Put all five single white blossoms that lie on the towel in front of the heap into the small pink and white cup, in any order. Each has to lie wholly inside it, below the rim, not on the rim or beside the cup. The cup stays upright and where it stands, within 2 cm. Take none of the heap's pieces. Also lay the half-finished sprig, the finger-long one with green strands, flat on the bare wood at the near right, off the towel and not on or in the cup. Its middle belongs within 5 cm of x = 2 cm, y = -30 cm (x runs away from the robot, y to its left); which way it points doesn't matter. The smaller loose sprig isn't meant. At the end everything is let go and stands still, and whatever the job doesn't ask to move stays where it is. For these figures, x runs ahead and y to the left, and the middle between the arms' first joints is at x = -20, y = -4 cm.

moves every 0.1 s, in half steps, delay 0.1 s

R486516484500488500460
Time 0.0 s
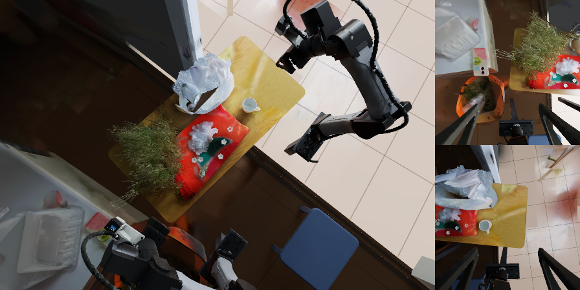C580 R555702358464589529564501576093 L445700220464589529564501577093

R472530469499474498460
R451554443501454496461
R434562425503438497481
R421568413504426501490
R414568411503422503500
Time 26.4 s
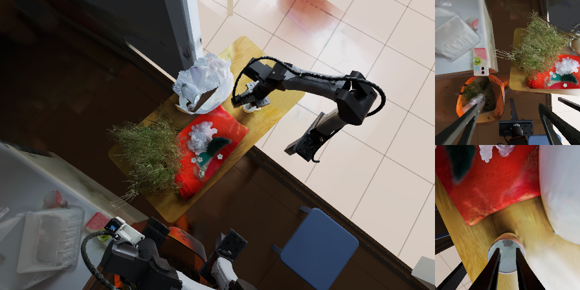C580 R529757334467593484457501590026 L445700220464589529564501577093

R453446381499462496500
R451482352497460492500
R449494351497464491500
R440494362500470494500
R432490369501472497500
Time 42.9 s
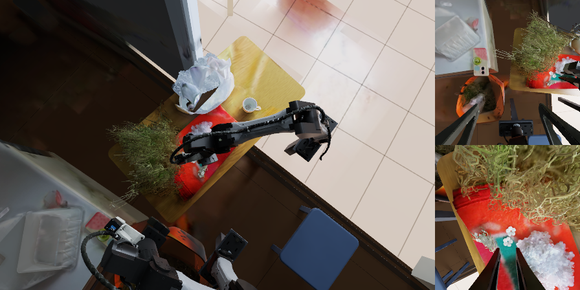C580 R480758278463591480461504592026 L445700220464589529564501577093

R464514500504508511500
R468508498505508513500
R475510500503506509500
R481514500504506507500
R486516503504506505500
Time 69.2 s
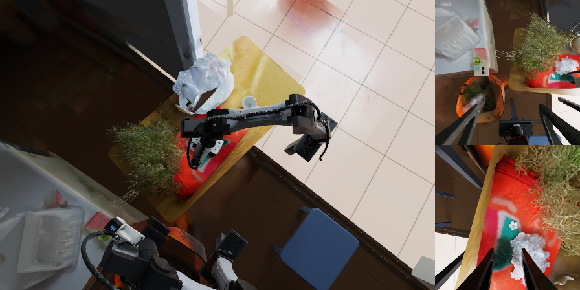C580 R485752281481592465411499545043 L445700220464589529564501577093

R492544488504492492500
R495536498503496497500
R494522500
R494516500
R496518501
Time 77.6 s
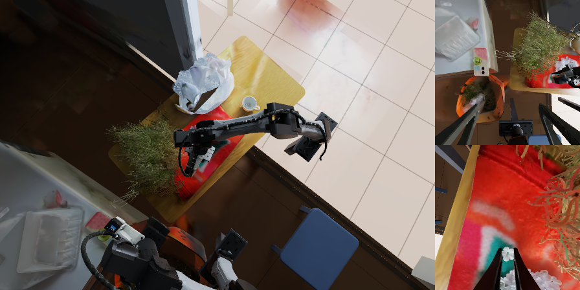C580 R481769278485593466409500540019 L445700220464589529564501577093

R533368522498540501500
R567366540497544503500
R602388569496546506500
R598400589496548512500
R590420602494548515500
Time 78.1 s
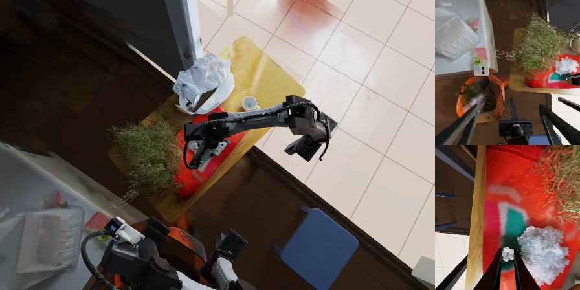C580 R494757286486595472419505559019 L445700220464589529564501577093

R582434603495546516500
R578440602496544518500
R579440600498542518500
R579440602498540520500
R581442601500540517500
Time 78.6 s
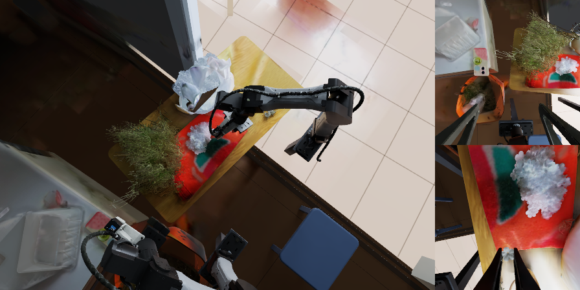C580 R516753309479595478440505580019 L445700220464589529564501577093

R580452597500536517500
R576462590501532515500
R555482568500520513500
R532496550498510513500
R505502528498502513500
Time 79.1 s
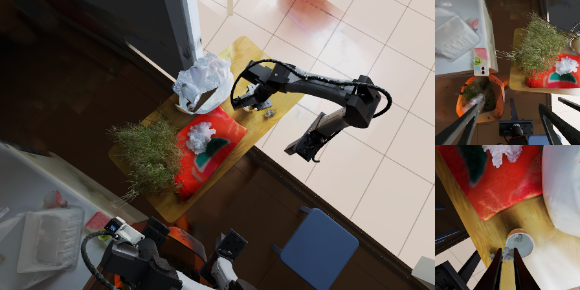C580 R533753330473595486462503593019 L445700220464589529564501577093

R486502515499498515500
R474498505500496517500
R471498502497496516500
R472490499497498516500
R472484499497500516500
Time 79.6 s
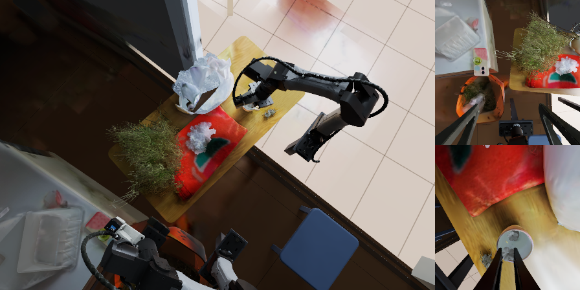C580 R534759334473595486461503592019 L445700220464589529564501577093

R478478497497500516500
R482474496496500514500
R483474493496500514500
R485474493496500512500
R485474493496502512500
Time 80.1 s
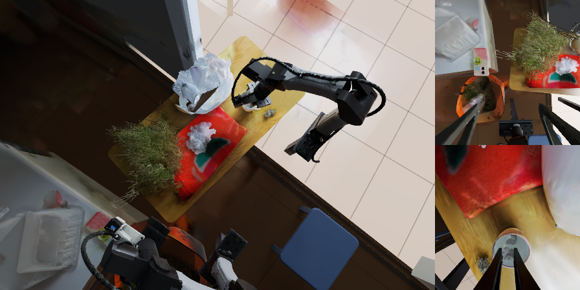C580 R533760335472595487461502592019 L445700220464589529564501577093

R487474492496502512500
R487472492496502512500
R487472492496502512500
R485472493496502512500
R485472493496502512500
R485472493496502512500
R485472493496502512500
R485472493496502512500
R487472494496500512500
R488474496498502511500
R491476499501502508500
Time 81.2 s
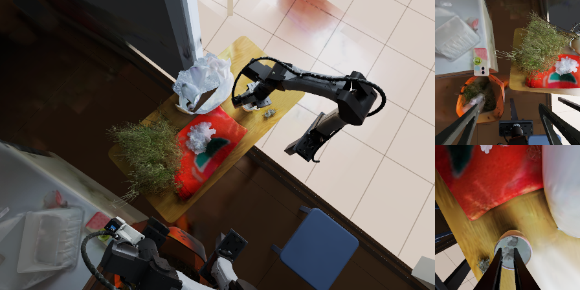C580 R532759334470594484460503592019 L445700220464589529564501577093

R492480503501502508500
R492482503502502506500
R492482503502502506500
R492482503502502506500
R493482504502502506500
R493482504502502506500
R494482502
R492482503502502506500
R492482503502502506500
R494484502
R495482504502500506500
R493498511502502506500
R493512515502506506500
R493522515502504506500
R496530508
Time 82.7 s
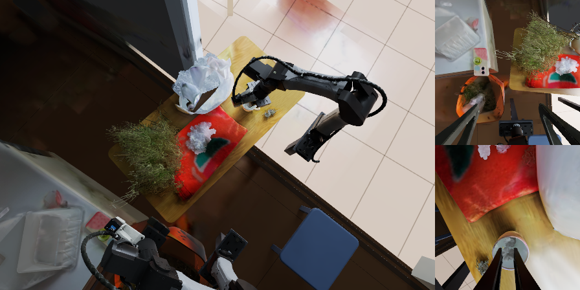C580 R531759335468593485462502592020 L445700220464589529564501577093

R495526504
R495520504
R495510504
R498506501
R500504500
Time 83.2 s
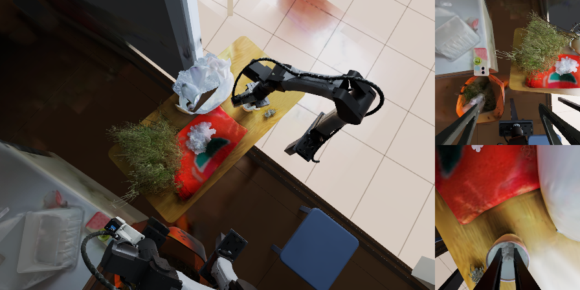C580 R531763335467593486462501593020 L445700220464589529564501577093

R500504500
R502504499
R502504499
R502504499
R502504499
R502504499
R502504499
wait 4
R500500500499502498514
R500498500500502500506
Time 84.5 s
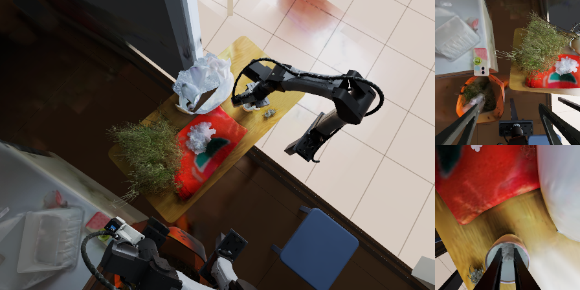C580 R531763335466593485462501593022 L445700220464589529564501577093

hold
hold
R501480502
R501464502
R497438503
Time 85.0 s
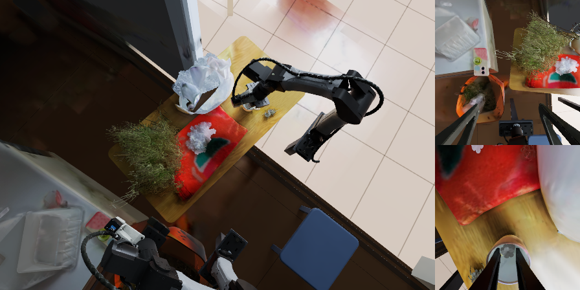C580 R531763335466593485463502593026 L445700220464589529564501577093

R492412507
R492412507
R501424502
R509454495
R511470494
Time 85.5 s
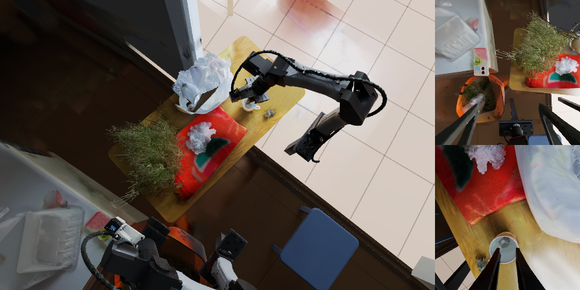C580 R528753336465593485463501593026 L445700220464589529564501577093

R508478497
R501476502
R499476503
R497476503
R497474503
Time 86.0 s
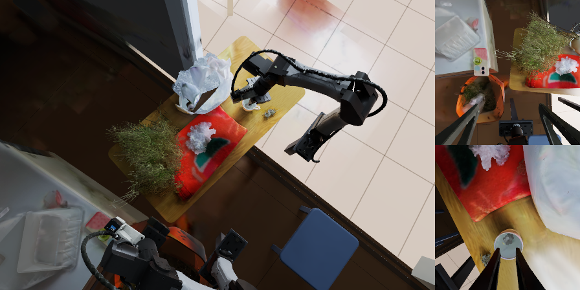C580 R530752335468593484463504593026 L445700220464589529564501577093

R497474503
R495474504
R495474504
R495474504
R496474506
R496474506505500502500
R495474504505500502500
R495474504506500504500
R497478503
R498478505
R498478505
R497478503
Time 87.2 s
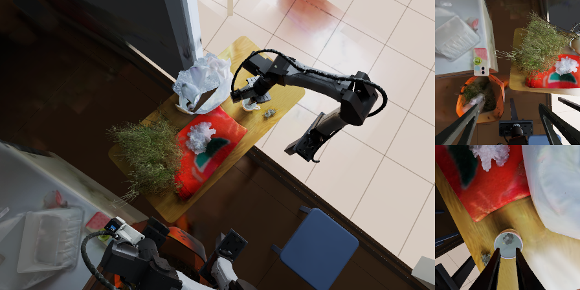C580 R530752335468593484463504593026 L445700220464589529564501577093

R497478503
R497478503
R498478505
R497478503
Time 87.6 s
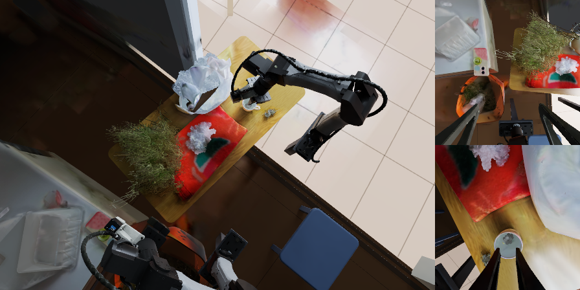C580 R530752335468593484463504593026 L445700220464589529564501577093

done
